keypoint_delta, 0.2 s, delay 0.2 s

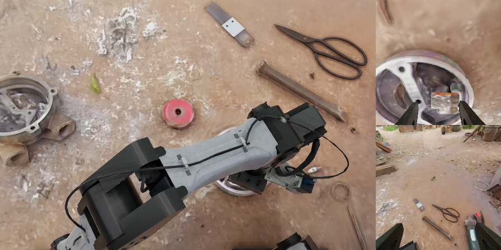R 289 412 218, -1 31 95, 100 0 1, 92. L 135 809 186, -1 100 1, -39 0 -92, 51. Camera 854, 2 94 33, 100 -2 0

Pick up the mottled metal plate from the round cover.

R500500500 L499503500499498501494501493
